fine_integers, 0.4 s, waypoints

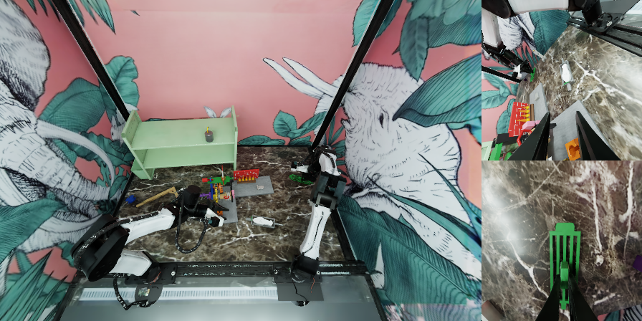R 472 -436 19, 10 23 -97, 94 -35 2, 9. L 214 6 115, 5 -89 -45, -73 27 -63, 35. Camera -106 -46 891, 63 -2 -77, -1 -100 2
47189,-43568,1931,-24590,-17122,-3220,916,21448,586,11512,9878,-21779,13838,3498

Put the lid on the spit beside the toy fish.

47446,-43050,2382,-24641,-17274,-3242,0,21468,583,11538,9881,-21772,13854,3514
